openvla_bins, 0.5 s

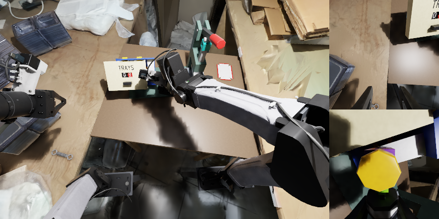R 4 -133 581, -21 -38 90, 26 -91 -32, 40. L -324 -26 413, 3 -14 99, 100 8 -2, 40. Camera 599, 1 -41 -91

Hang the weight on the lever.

129 128 128 129 127 129 0 128 128 128 128 128 128 111
